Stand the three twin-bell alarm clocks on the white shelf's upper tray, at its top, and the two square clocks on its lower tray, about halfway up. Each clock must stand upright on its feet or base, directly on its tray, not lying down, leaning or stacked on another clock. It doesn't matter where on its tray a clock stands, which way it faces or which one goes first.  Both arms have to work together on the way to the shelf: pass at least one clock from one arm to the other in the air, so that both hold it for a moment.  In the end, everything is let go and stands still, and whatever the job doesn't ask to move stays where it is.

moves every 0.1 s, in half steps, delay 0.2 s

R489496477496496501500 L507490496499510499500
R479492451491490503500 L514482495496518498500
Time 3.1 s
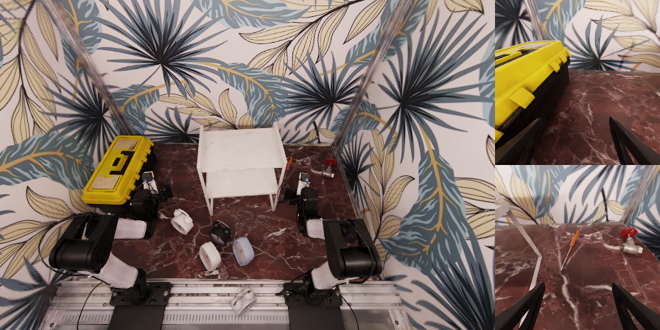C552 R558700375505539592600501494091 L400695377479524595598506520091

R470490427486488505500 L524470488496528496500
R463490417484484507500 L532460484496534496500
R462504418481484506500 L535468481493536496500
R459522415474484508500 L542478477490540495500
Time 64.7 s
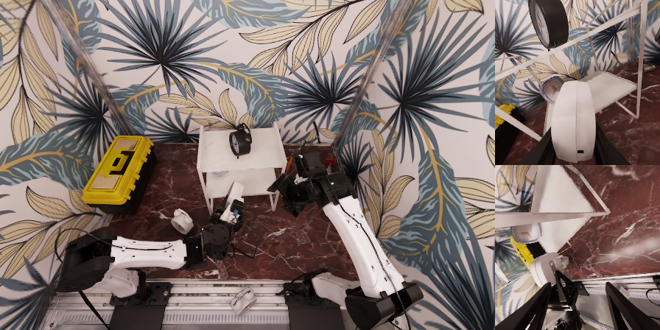C552 R525656335456582535563556447073 L487665341518508598591537480039

R497500511509496497500 L515476566512496489490
R497504506 L519484564509502492490
R499504501 L523490557506508495490
R499506501 L527490549504510496490
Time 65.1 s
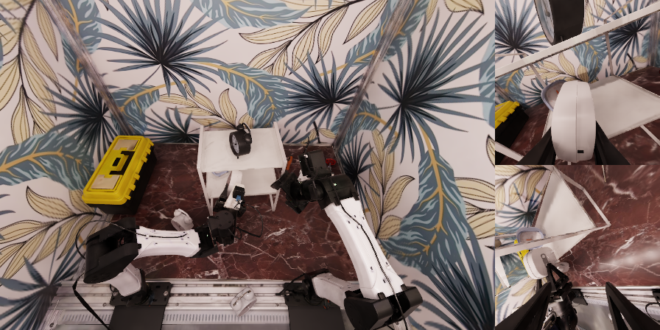C552 R527657339458581541564559451073 L486665354507503600594533492039

R497506500 L525498542504510496490
R497504500 L524506532504510499490
L525506524504510499490
L521506516504510499490
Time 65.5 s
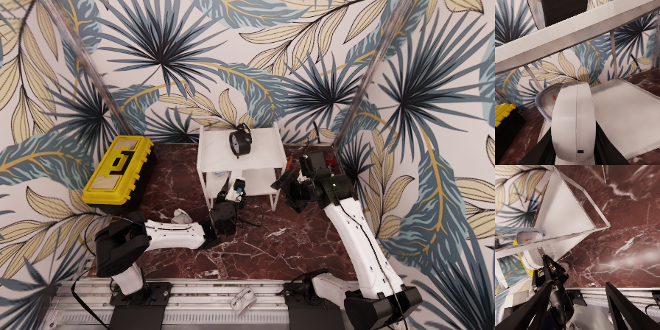C552 R527657339458581541565559452073 L488667360508502600594532492039

L519502512504508496490
L518502508504508496490
L515502508503508497490
L514504506503508497490
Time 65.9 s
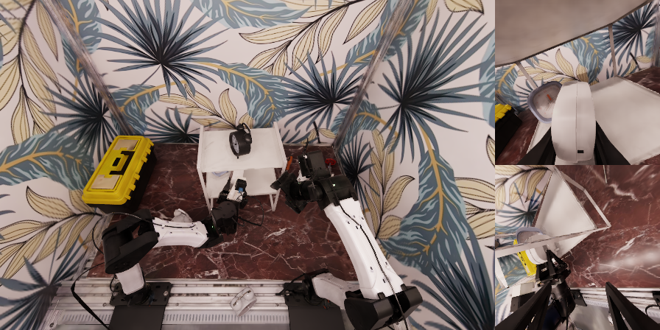C552 R527657339458581541565559452073 L489670362509502600594533491039

L513506505504506499490
L513514505504506499490
L513514505503506500490
L508508503501506501490
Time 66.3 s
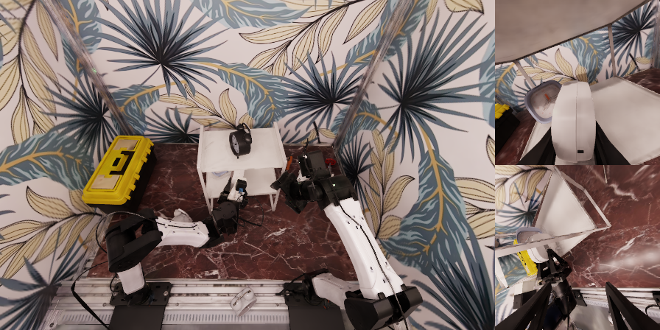C552 R527657339458581541565559452073 L489671363509501600595531491039

L508506503501506501490
L507506502500506503490
L507506502500506503490
L507506502500506503490
L507506502500506503490
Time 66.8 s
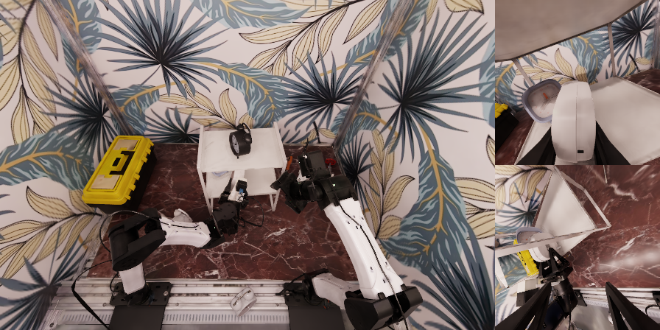C552 R527657339458581541565559452073 L490672363509501600595531491039

L506506500
L503506500
L503504500
L503504500
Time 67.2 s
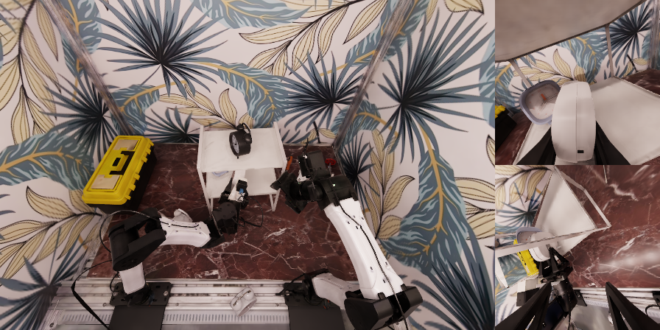C552 R527657339458581541565559452073 L490672363511501599595531489039

L501504499
L500504500
L500504500
L500504500
L500504500
L500504500
L500504500
L500504500
L500504500500500500527
L500504500500500500527
